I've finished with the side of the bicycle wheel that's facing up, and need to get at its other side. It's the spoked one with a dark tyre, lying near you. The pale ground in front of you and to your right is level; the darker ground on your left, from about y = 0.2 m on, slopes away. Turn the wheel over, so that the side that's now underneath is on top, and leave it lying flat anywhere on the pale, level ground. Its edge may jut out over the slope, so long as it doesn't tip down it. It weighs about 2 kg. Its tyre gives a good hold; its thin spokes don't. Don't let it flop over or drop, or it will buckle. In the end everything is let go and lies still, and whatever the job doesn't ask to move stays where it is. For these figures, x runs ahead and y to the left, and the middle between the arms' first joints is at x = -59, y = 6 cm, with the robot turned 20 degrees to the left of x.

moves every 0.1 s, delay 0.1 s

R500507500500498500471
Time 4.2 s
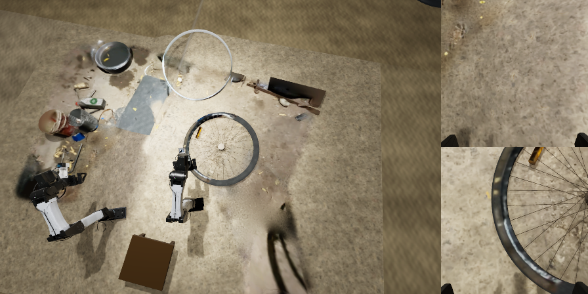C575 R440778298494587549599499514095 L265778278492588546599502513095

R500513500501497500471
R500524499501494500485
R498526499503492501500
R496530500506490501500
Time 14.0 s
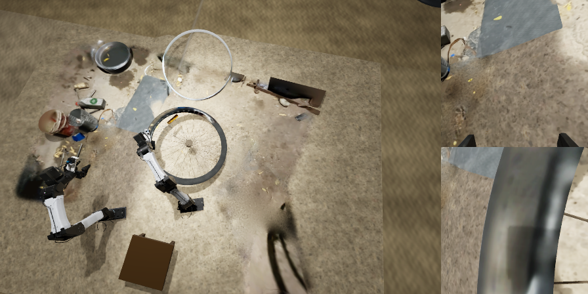C575 R360801336467584542594532510029 L272778298513566574592520466067

R435396472522495524490 L521479524522522506500
R437395468522494525490 L522479524522522505500
R441394462522493527490 L522481524522522505500
R443392460522493528490 L523480524522522505500
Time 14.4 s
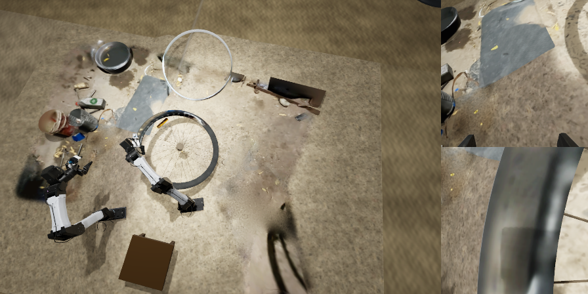C575 R347797327464584540593533514029 L276775304522555580585529456067

R446389457522492530490 L524481523522521505500
R449383454522491532490 L525481522522521505500
R455376450521490534490 L525480520523521504500
R459368447520489537490 L525479519524521504500
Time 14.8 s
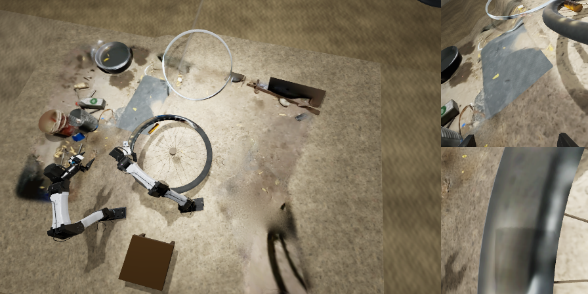C575 R333796311462585537592533521029 L282771311537540584574542447067

R467359443519488539490 L526478517524520503500
R473349440518488542490 L528477515524520503500
R482340439516487545490 L529475513524519503500
R489335439515487547490 L530475512524519503500
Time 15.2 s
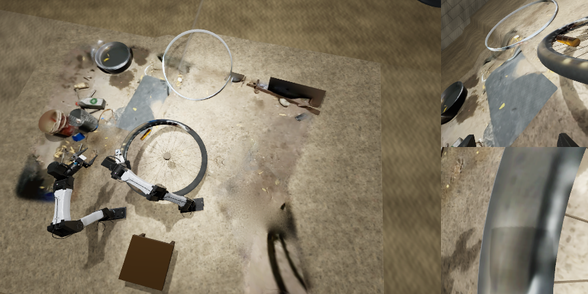C575 R325793295457585532589534529029 L289768316550525583564554445067

R498331444514488550490 L531475511524518502500
R505328449513489552490 L532475510524518502500
R516326457511490553490 L533474508523516501500
R525326462509491554490 L534472506523516500500
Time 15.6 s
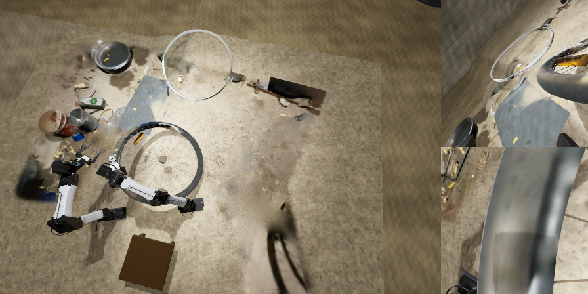C575 R326778283447579529583543536029 L297763320563509577554566449067

R533330473507493554490 L536471505522514498500
R541332482507495555490 L538471504522513497500
R548336490507497555490 L540472504521512496500
R552341493507499555490 L541471503521511495500
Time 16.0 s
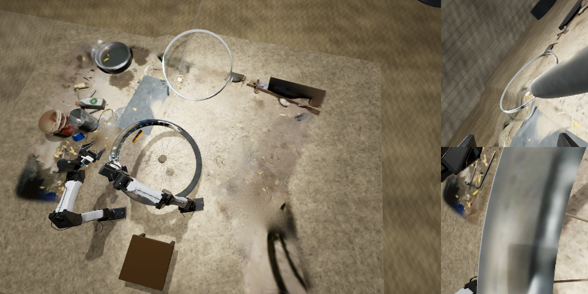C575 R335761283436571529576554536029 L309756322573493568549575456067

R554349497508500553490 L542470503520509494500
R554357499509501551490 L542466502521508493500
R556366501509502549490 L541461502522505491500
R559372502510503547490 L540458502522504490500
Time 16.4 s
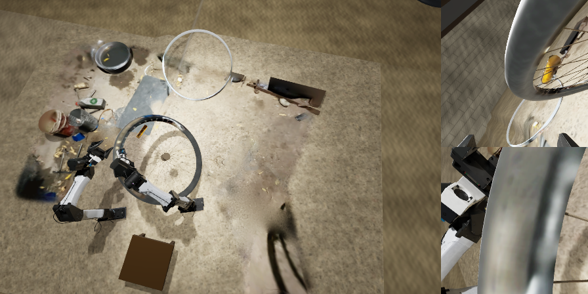C575 R350743288423556531564570532029 L324752322580479556547580463067

R561380498511503543490 L539460502521502488500
R560389493512502540490 L538462502519501487500
R552401486513500535490 L536465502517500486500
R544411481513498531490 L534467502516500486500
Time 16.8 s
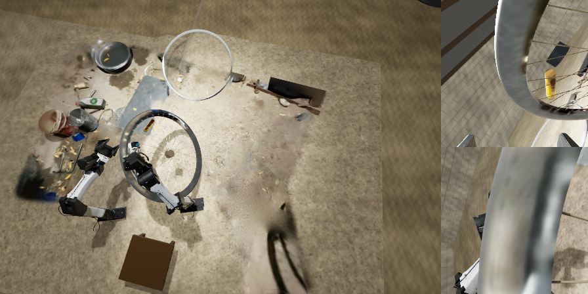C575 R367728295415538536549583527029 L339744322581462545553581475067

R532421478513496526490 L531469502515499486500
R522429475513495523490 L530471502513498486500
R513435472513494520490 L527474502511497486500
R509438470514494518490 L525475503510497487500
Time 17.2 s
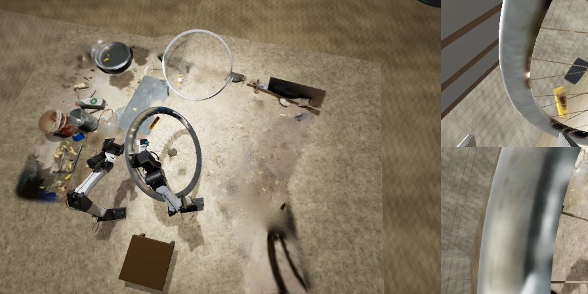C575 R376722297413530539541588525028 L351737321576447537561578484067

R509438469514495517490 L520478504508496489500
R509439469515495517490 L517481506506496490500
R511445470515495517490 L512485508503496493500
R513451471515496516490 L508487509502497495500
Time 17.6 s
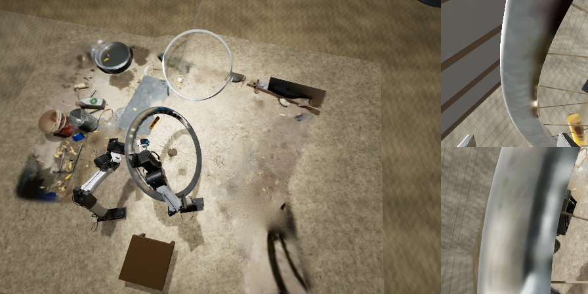C575 R376722297412529538539589524028 L359731320571437532568573491067

R514457473515496515490 L504492509500497497500
R514463478515497514490 L502496509498498498500
R511463484514498513490 L502501509497498499500
R508463489513499511490 L503502509497498499500
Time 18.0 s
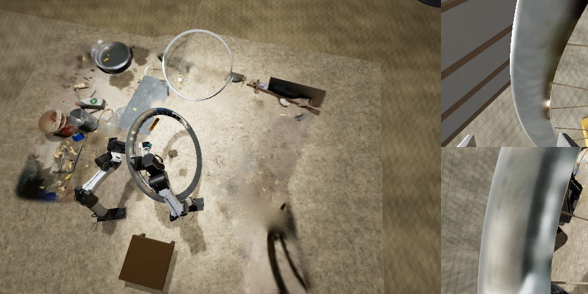C575 R378722293409523535534590527028 L360728321569434531570571494067

R506463493513501509490 L503501508497499499500
R506463494513501509490 L503501508497499499500
R505463494513501509490 L502501507
R505463494513501509490 L501502505
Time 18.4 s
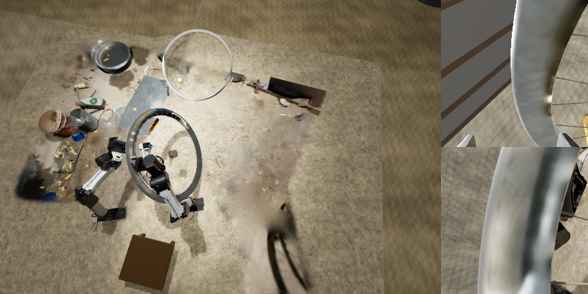C575 R379722292409522534532591527028 L360728322568435532571570494067

R505464494513501509490 L501502503
R504465492513500508490
R502467491513500508490
R501469490512499507490
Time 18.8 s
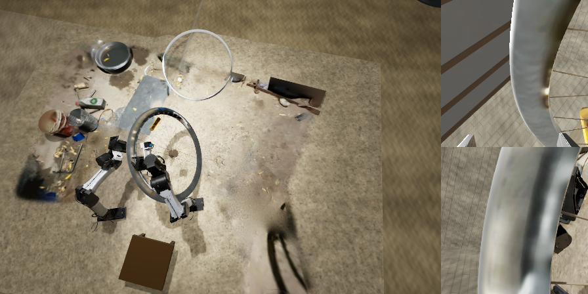C575 R380720293409520537531591527028 L361729323568435534571570493067

R501471489512499506490
R500471490512498506490
R500473492512498505490
R499476494512498505490
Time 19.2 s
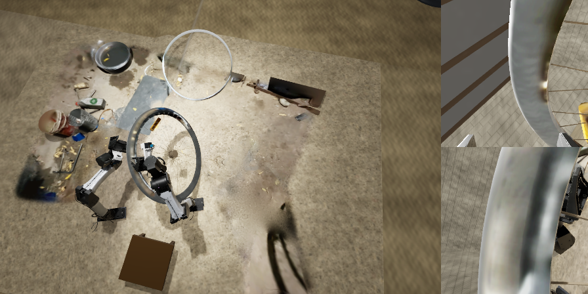C575 R381719292409519538530592526028 L361729323568435534571570493067

R498479496512498504490
R498480497512498503490
R498481498512498503490
R498481499512498503490
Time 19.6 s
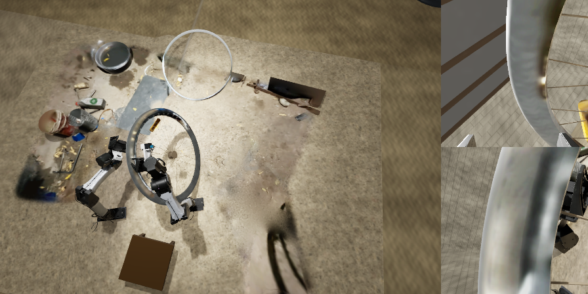C575 R381718291409518538529592526028 L361729323568435534571570493067

R498482499512498503490
R498482500512498503490
R500485500512498503490 L505495496502501500500
R501488501512498503490 L510492493504501500500
R502491502512498503490 L516489485507502500500
R503493502512498503490 L520490479509503501500
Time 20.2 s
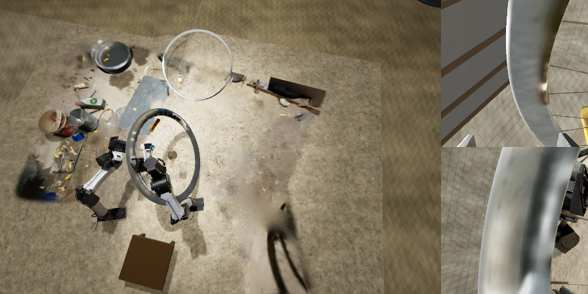C575 R381717291409517538528592526028 L362727321568434532571570494067

R503494503512499502490 L521491476510504501500
R501494504511498502490 L521491475511504502500
R499495505510498501490 L519491479510503502500
R499495505510498501490 L518491483509502502500
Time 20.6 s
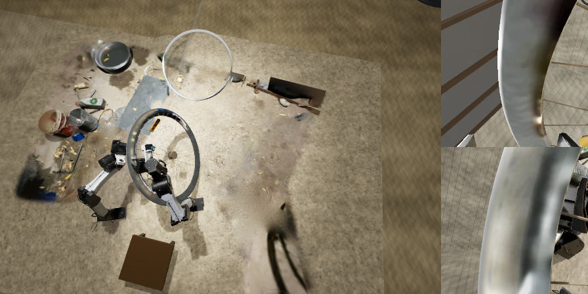C575 R382717290409516538527592527028 L369723314569431522572570497067

R499495505510498501490 L523485493506501502500
R499496505510498501490 L528479501503500502500
R499495505510498501490 L526482506
R498495506510498501490 L523489511497499503500
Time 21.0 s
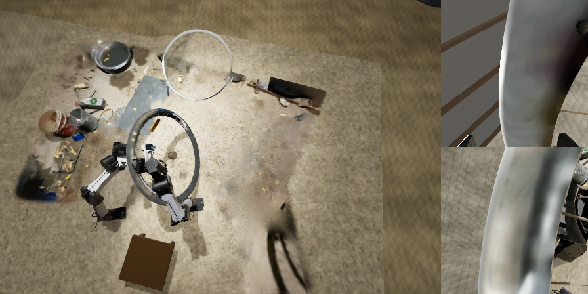C575 R383717290409515538527592528028 L375715309567427513573568502067

R498495506509499501490 L520496515495498504500
R498495506508499501490 L517500518494498504500
R498495507508500500490 L515501514494499503500
R498494507508500500490 L510503512495499503500
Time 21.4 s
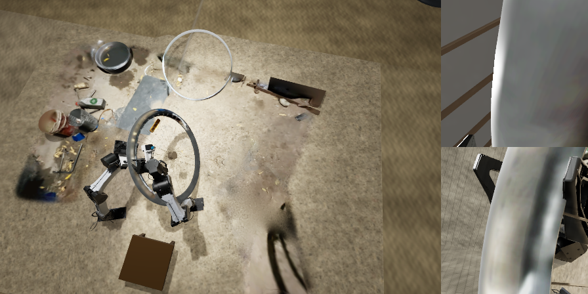C575 R383717290408514537526592530028 L381711310568428513572569502067

R498494507508500500490 L506505511495498502500
R498494507507500500490 L504506509496498502460
R498494507507500501490 L503505508497498501460
R498494507507501501490 L503505507497499501460
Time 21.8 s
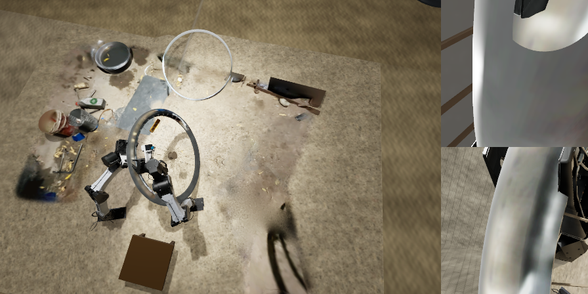C575 R383717289408514537526592530028 L383711311570430514571571501040

R498494507507501501490 L499502506498498500469
R498494507507501501490 L499502506498498500472
R498494507507501501490 L499502506498498500473
R498493507506501501490 L499502505498498500473
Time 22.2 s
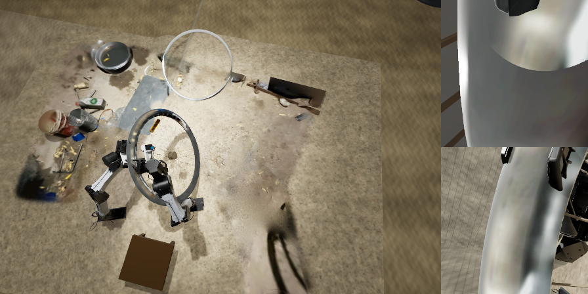C575 R383717289408514537526591531028 L383711311570430514571571500028

R498493507506501501490 L499501504
R500501508506501501490 L499501504
R502507508506501501490 L499501504
R504511509505501501490 L499501503
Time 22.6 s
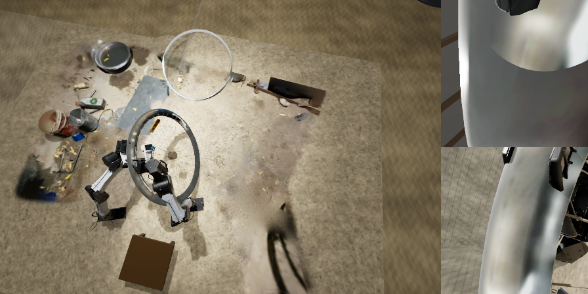C575 R383717289408513537526591533028 L383711311570430514571571500028

R504511509503501500490 L499501503
R504515510 L500501504
R503518511 L499501504
R503520512499502498490 L499501505
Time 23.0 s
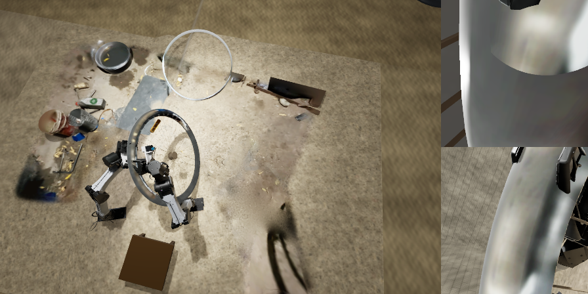C575 R383717288407508536523589538028 L384711310570430514571571500027

R504523513497502497490 L498501505
R504526514496503497490 L498501506
R504528515495503496490 L497501507
R504529516494504496490 L497502508
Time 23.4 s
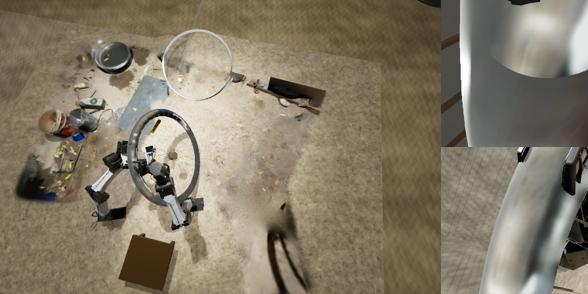C575 R384717287406505535521588542029 L384711310570430513571571500027

R504528517492504496490 L496502509498497500490
R504528518492504495490 L496502509498497500490
R503528518491504495490 L496502510497497500490
R503528518491504495490 L495502510497497500490
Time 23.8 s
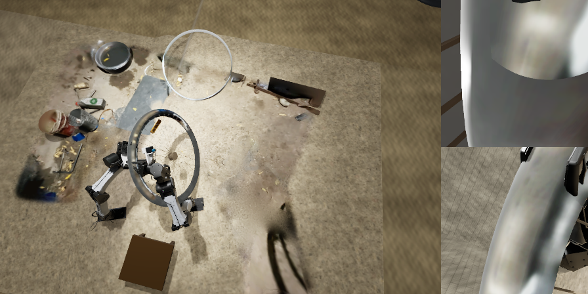C575 R384717287406504534520587544029 L385711309570430512571571500027

R503528519491505495490 L496502510497497500490
R503529519491505495490 L496502510497497500490
R503528519491505495490 L495502510497497500490
R503528519491505495490 L495502510497497500490
R503528519490505495490 L495502511497497500490
R503529519490505495490 L495502511497497500490
R509530510490505495490 L496502511497497500490
R515532501490505495490 L496502511497497500490
R507516501490505495537 L496502510498497500490
R497501504489505494537 L494503511497497501490
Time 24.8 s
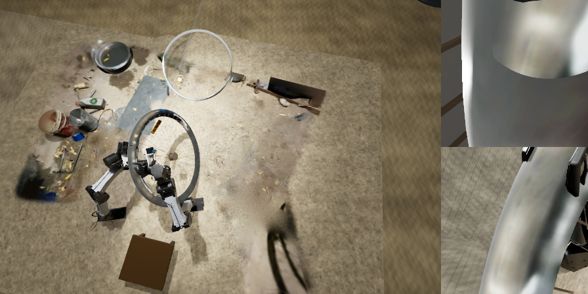C575 R385717286406503534519586547032 L385711308570430511571571500027

R497502506486505495530 L494503512497497501490
R498512514477508497500 L495503509497498501490
R505513510478508499500 L498502504
R511513505476507500500 L500502499501500503490
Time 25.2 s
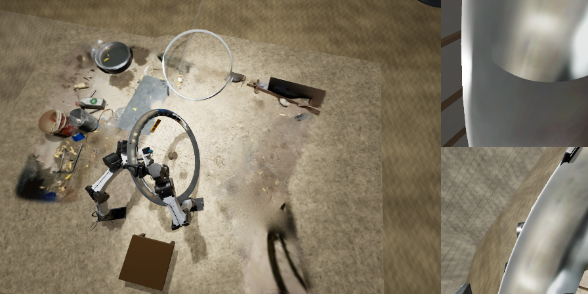C575 R384714285406504533524579556066 L384711311569429515572570499027

R522512501475507501500 L501501497501500503490
R531511496475507501500 L501501496501501503490
R541509491475507502500 L501501496501501504490
R543519490469506501500 L502500494501501504490
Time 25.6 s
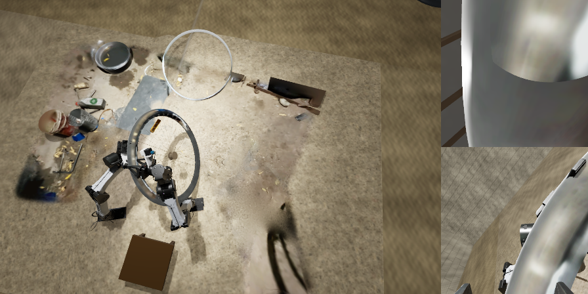C575 R390709282406501534524573564066 L384711311569429515572570499027

R552535495461519505500 L503500493502502504490
R562546501455531512500 L503500492502502504490
R564550499455543521500 L505499491502501505490
R561542494461547528500 L506499489502500505490
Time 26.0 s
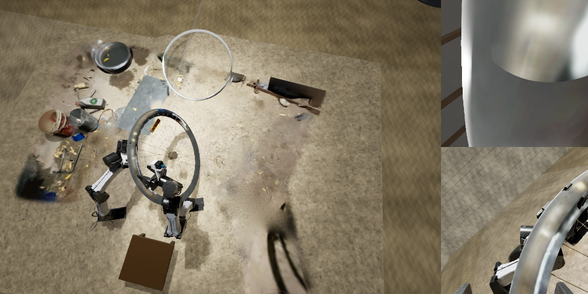C575 R406706272414497552538563567066 L384711312569429516572570499027

R551534501468547534500 L510498486502497506490
R550526510475547538500 L514496483501494507490
R551519525478539541500 L523494478501491508490
R554512529483534542500 L529492473501489510490
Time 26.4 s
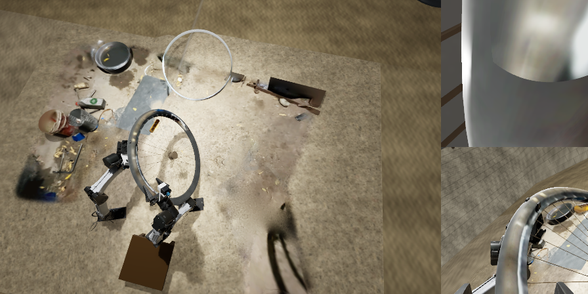C575 R412710260442490581563557553066 L384711312568429520572569500027

R550503530485520538500 L532492473500486510490
R552501533486513536500 L532493476499484510490
R549497539486503530500 L528495483497481509490
R547494545486495526500 L523497491495479508490
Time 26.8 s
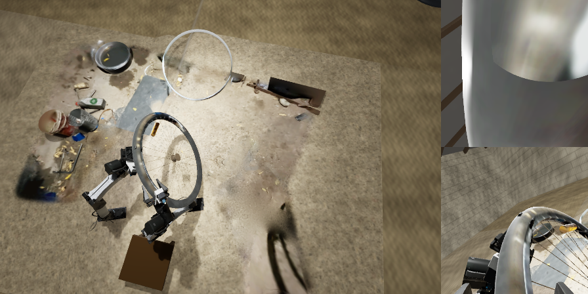C575 R412706260456484588576545547066 L394707302569433529567574511027

R541492550487489520500 L516498500493478506490
R535493555487488515500 L510500507492477504490
R526495555489490509500 L502502513490476503490
R520497554492493505500 L496504517489477501490
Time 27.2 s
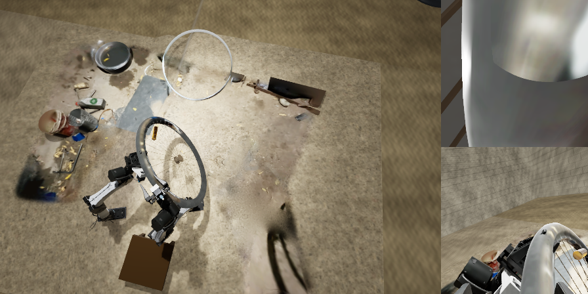C575 R413697262434483573570522568066 L401705297564436543562576520027

R519503552493498503500 L488505525488478500490
R519507552493502501500 L483506529488479498490
R520512552492506501500 L478507533488480497490
R521517553492508500500 L475508534489482497490
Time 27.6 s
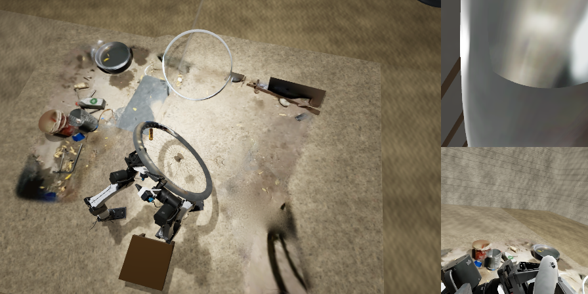C575 R409689263421482558561477576066 L399706302550440563560576524027

R524526556490511501500 L473508535490484497490
R526531559488514502500 L472509536490487497490
R529536562486516504500 L471509536491488497490
R531538565485518505500 L469509535492489497490
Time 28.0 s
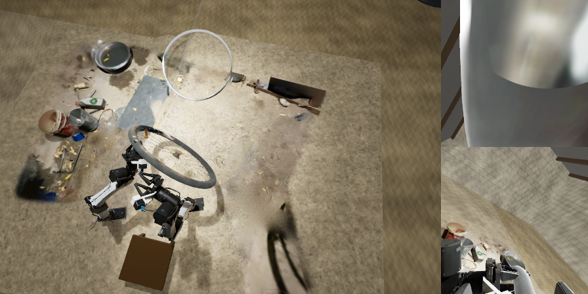C575 R408688262417483553550436559066 L391708312535446577562575524027

R534541570484521506500 L462512539490487495490
R535543571483522507500 L453514545488484493490
R537545572482524508500 L446517549486482491490
R538545571481525508500 L443519549486481491490
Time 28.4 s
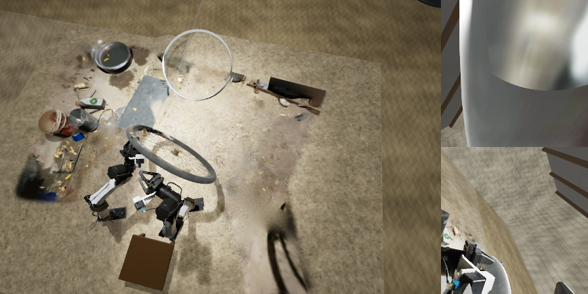C575 R409690267418482555540414532066 L385709319529450581564573523027

R540546572481526509500 L443521547486482491490
R541547573481527509500 L446521543487483492490
R543549574480527510500 L450520538488485493490
R543548574480527510500 L454519534490487494490
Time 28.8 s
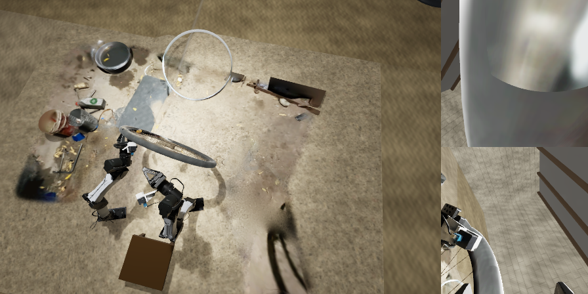C575 R413693274424479562529404504066 L369713332509460591569569523027

R543549573479527510500 L459517529492489495490
R543550571479526511500 L462515525494491496490
R542551570477525512500 L466514522495492497490
R541552568476524513500 L464515522494491496490
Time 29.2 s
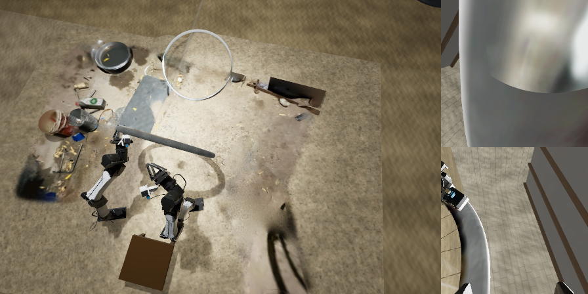C575 R417695282432475569515403480066 L360717339499468595572565523027

R538551566473521515500 L466514520495491497490
R536552565471519517500 L470514518495492498490
R531551564467516521500 L476512514496492499490
R527552565464513524500 L481510511497494500490
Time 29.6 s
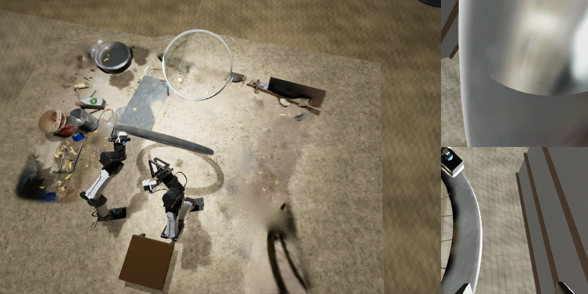C575 R420695286437471573503406466066 L354719342494471595574563523027

R527554563462511526500 L484508510497494501490
R528555560460511526500 L486508510498495502490
R529555556460511526500 L487507509498496502490
R527555553460509526500 L487508510498496502490
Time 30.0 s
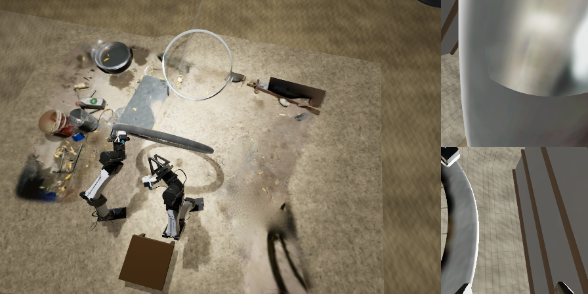C575 R420695290439469573502407463066 L353719342492472596574562524027

R527555552460509526500 L488507509498496502490
R526556552459508526500 L490506508498497502490
R525554549460508525500 L493505506499497503490
R521549539463506524500 L496504504499497503490
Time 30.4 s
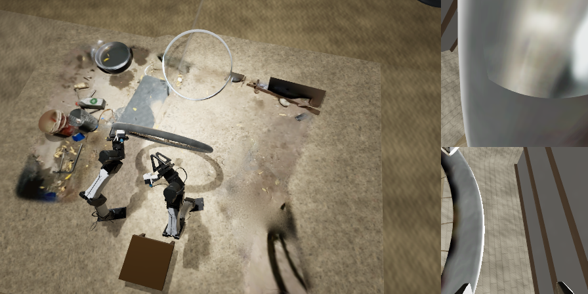C575 R422697295443471576504406467066 L351720344491473596575561524027

R516540524468505521500 L499503502499498504490
R511532513474503518500 L499503502500498504490
R506522503480501515500 L500503502500498504490
R503519501483500512500 L500503502500499504490
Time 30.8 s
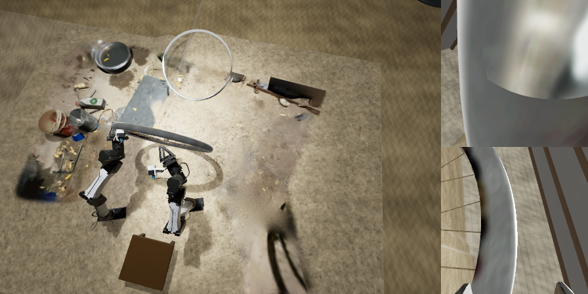C575 R426704303449478583512402482066 L350720344490473596575561525027

R501517501485499510500 L500502502500499504490
R500516503488498507500 L501502502499499504490
R500512503491498505500 L501502502499499504490
R499508501494499503500 L501502502499499504490
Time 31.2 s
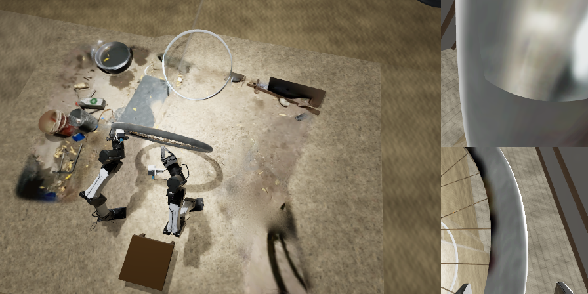C575 R427707303452482586521403492066 L350721344489473596575561526027

R499504501497499501500 L501502502499499504490
R499501500 L501502502499500504490
L501502502499500504490
R498497499 L501502502499500504490
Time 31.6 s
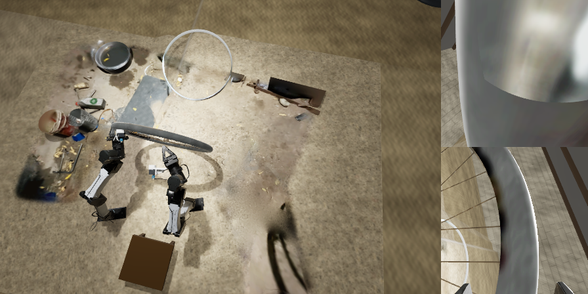C575 R427709303452485586524403497066 L350721344489473596575561526027

R498497499 L501503502499500504490
R499498499 L501502501499500504490
L501502501499500504490
L501502501499500504490
R498497511501499501500 L501502501499500504490
R496496522501499502500 L501503501499500504490
